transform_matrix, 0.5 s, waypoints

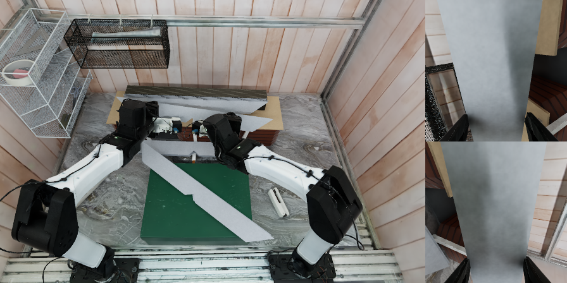R 415 -91 220, 90 -15 -42, 41 -10 91, 59. L 462 166 223, 89 -18 -42, -41 12 -91, 59. Camera -123 -11 898, 56 -2 -83, -2 -100 1
right matrix: 0.180 0.406 0.896 0.415 0.983 -0.101 -0.152 -0.091 0.028 0.908 -0.417 0.220; gripper: 0.059
left matrix: -0.216 -0.406 0.888 0.462 -0.976 0.118 -0.183 0.166 -0.031 -0.906 -0.422 0.223; gripper: 0.059

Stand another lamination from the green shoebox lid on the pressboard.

right matrix: 0.036 0.100 0.994 0.513 0.999 -0.023 -0.034 -0.100 0.019 0.995 -0.101 0.205; gripper: 0.048
left matrix: -0.057 -0.115 0.992 0.528 -0.998 0.006 -0.057 0.162 0.001 -0.993 -0.115 0.203; gripper: 0.049
